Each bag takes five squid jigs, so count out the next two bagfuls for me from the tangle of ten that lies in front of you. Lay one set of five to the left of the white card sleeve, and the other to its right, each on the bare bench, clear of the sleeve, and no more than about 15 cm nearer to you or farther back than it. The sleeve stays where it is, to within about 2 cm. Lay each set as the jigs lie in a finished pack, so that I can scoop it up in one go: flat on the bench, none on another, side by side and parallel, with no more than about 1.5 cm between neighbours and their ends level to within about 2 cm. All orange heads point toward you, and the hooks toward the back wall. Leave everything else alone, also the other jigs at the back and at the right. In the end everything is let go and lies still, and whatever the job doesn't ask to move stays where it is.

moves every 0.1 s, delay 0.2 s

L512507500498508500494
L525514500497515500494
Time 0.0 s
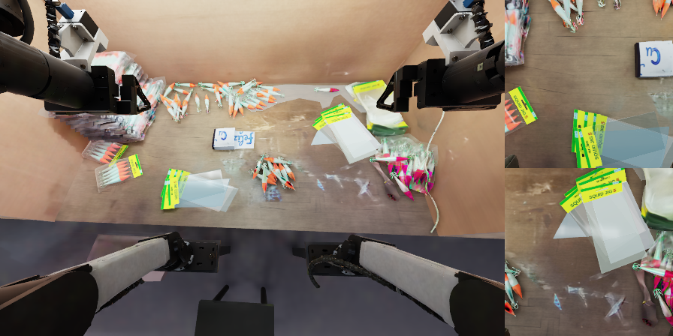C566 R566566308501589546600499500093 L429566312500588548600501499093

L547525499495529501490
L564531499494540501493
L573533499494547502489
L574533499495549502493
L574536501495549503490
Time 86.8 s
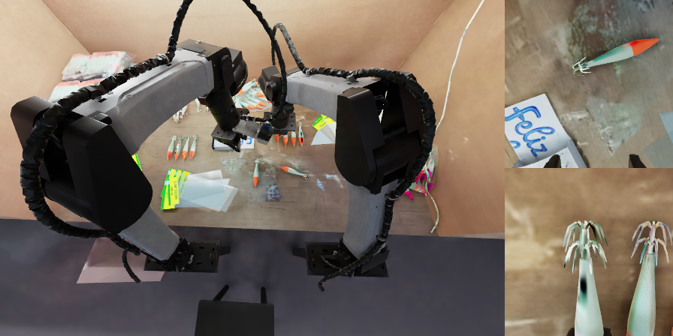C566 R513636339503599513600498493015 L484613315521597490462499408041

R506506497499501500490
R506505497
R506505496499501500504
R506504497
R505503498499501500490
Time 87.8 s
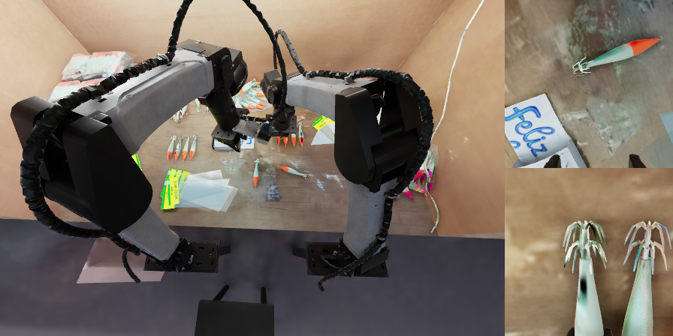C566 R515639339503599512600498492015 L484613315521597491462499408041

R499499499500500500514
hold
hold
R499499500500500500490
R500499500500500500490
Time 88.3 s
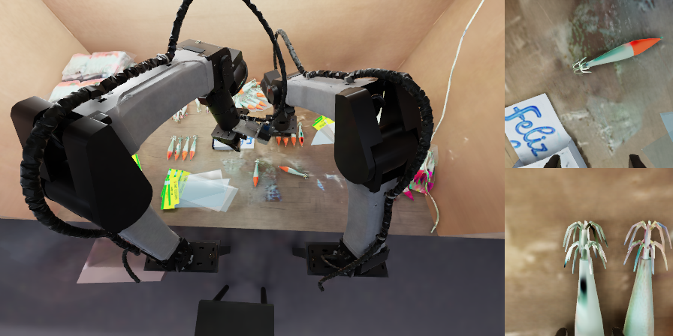C566 R515639339503599512600498492027 L484613315521597491462499408041

R500499501500500500494
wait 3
R499495502
R498490503
R497483504
R497476505
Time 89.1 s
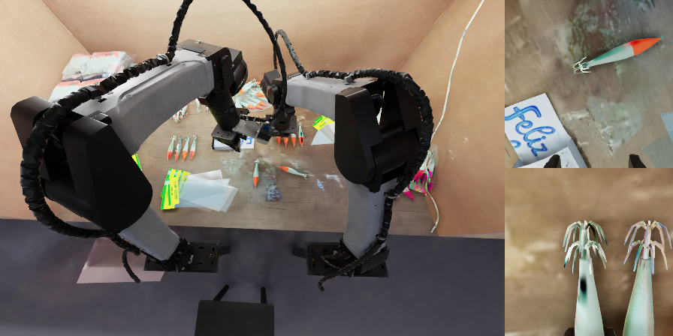C566 R515638339503599512600498491018 L484613315521597491462499408041

R499470503
R501466499
R513456499
R524447499
R544441502 L512500497
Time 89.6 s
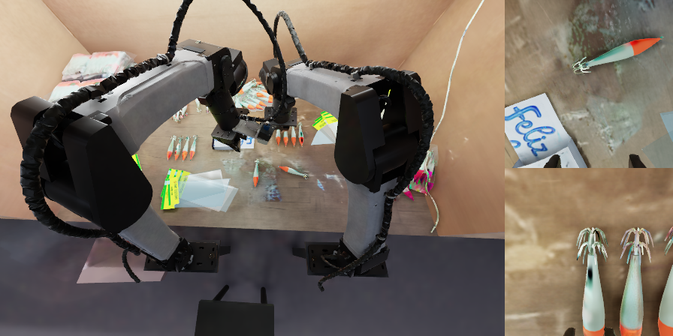C566 R514630341503599512600498491018 L484613315521597491462499408041

R561440504 L524500494
R569455502499497501512 L547501488
R568471500497495501512 L563500487
R548485497497493501515 L573501488502497499500
R529491497498493501509 L575502490502495498500
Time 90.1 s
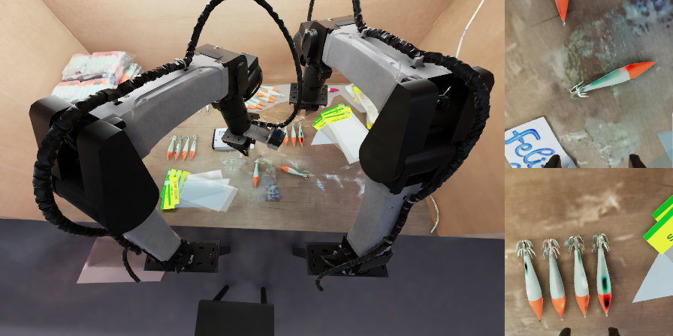C566 R538612345504599513599498486029 L495614310519597488457497410042

R510495498499493501509 L557500495502493498500
R498498499500493502505 L539498500502492498500
R497498499501495502500 L519497505502493499500
R497498500501497502500 L508499508502494499500
R497497499501497502500 L504499508502496499500
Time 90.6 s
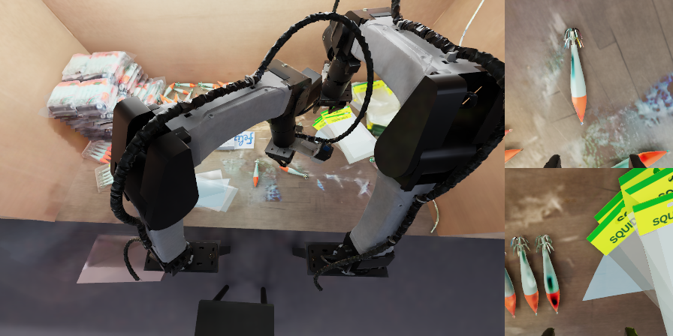C566 R547612344504599510599497489042 L518617304520597488458498409042

R497497499 L502498507502497498500
R497497499 L502498507501497498500
R497497499 L501498506501497499500
R498497499 L501498505
R499496499 L501498504
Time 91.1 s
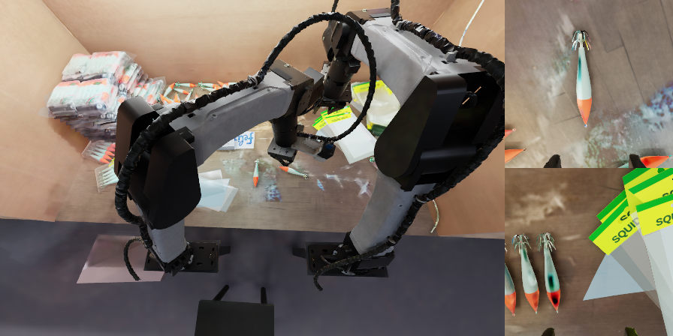C566 R547613344504599510600497491042 L518617305520597489460498409042

R499496499 L501498504
R499497500 L501498504
L501498503
L501498503
L501498503
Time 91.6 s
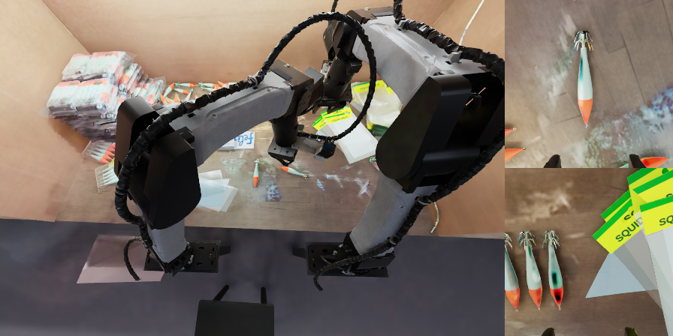C566 R546611343502599511600499492042 L518617305520597489461498408042

L500499502
hold
hold
hold
hold
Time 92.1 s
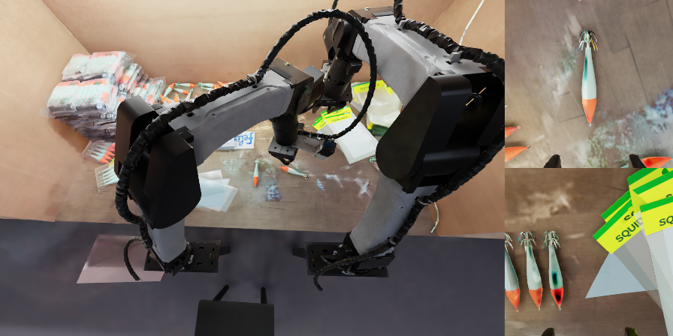C566 R546611344502599511600499492042 L518617306521597490462499408042

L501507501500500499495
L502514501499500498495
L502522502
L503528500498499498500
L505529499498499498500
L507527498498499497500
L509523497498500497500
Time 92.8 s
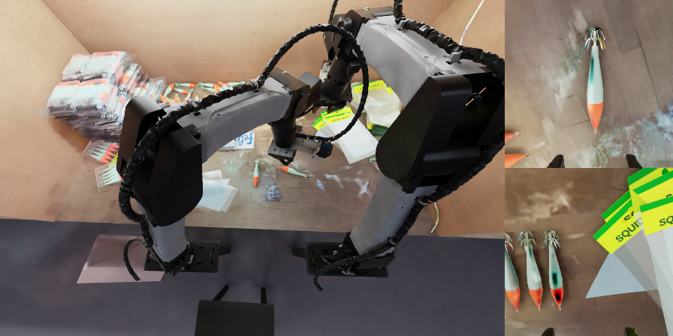C566 R546611344502599511600499492042 L518624307521597491463499407037

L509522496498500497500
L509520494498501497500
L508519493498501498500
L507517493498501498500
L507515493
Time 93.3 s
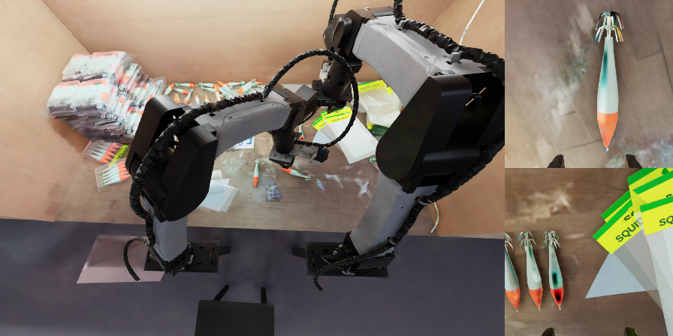C566 R546611344502599511600499492042 L520631309522597492464500407037

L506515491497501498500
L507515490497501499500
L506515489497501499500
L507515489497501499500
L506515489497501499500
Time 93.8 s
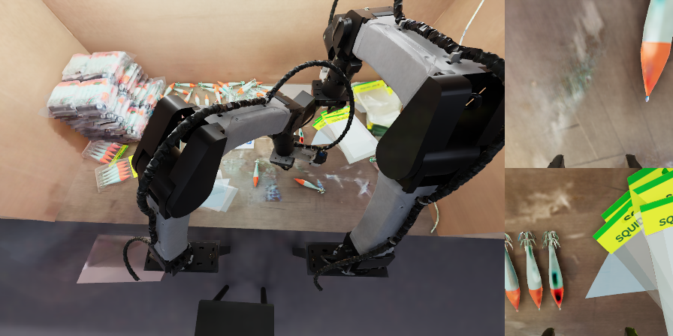C566 R546611344502599511600499492042 L521636309523597492465501406037

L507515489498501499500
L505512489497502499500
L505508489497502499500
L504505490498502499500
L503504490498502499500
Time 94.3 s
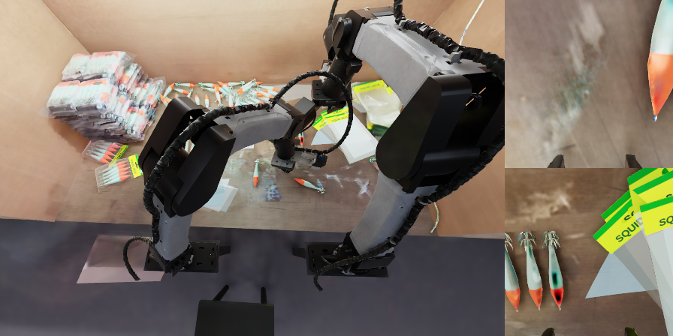C566 R546611344502599511600499492042 L522639309523597492465501406037

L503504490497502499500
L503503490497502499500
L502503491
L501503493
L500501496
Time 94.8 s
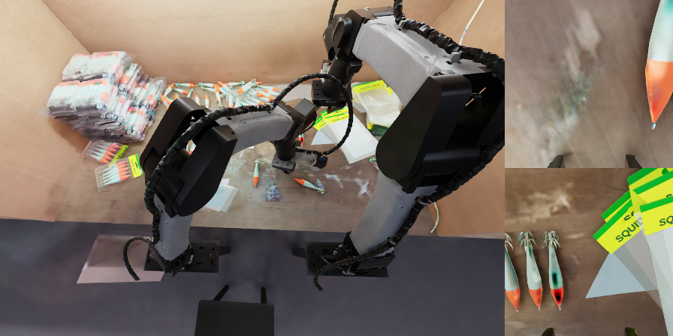C566 R546611344502599511600499492042 L523640307524597491464500407037

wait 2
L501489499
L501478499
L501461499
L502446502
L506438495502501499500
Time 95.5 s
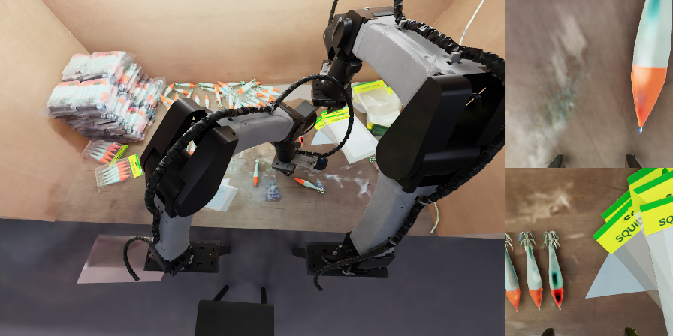C566 R546611344502599511600499492042 L522639306523597488463497407037

L508435487502503498500
L512444472501506499500
L515456462501508500500
L511470467500506500505
L507478477501503500505
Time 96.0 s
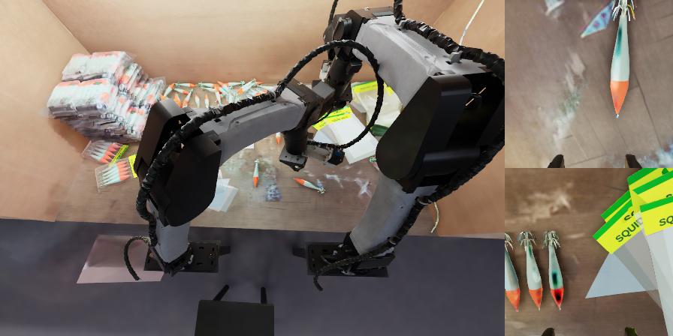C566 R546611344502599511600499492042 L528622300523596488457499410037

L502481492
L500480501503498497500
L499480504503498497500
L498480505503498497500
L499481505503499497500
